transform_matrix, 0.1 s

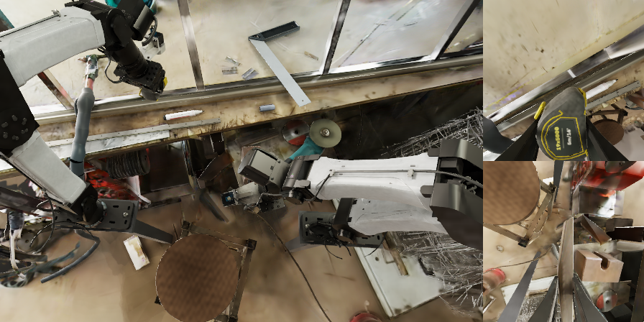R 81 -93 130, 10 33 -94, 93 30 20, 21. L 340 207 226, 14 -3 -99, -31 -95 -2, 55. Camera -101 -67 823, 37 2 -93, 6 -100 0
right matrix: -0.345 0.934 0.096 0.081 0.895 0.296 0.333 -0.093 0.283 0.201 -0.938 0.130; gripper: 0.021
left matrix: 0.941 -0.308 0.142 0.340 -0.307 -0.951 -0.028 0.207 0.144 -0.017 -0.989 0.226; gripper: 0.055

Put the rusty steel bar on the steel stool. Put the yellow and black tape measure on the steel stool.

right matrix: -0.310 0.942 0.127 0.057 0.891 0.242 0.383 -0.065 0.330 0.232 -0.915 0.134; gripper: 0.000
left matrix: 0.899 -0.397 0.184 0.313 -0.391 -0.918 -0.073 0.199 0.198 -0.007 -0.980 0.242; gripper: 0.014
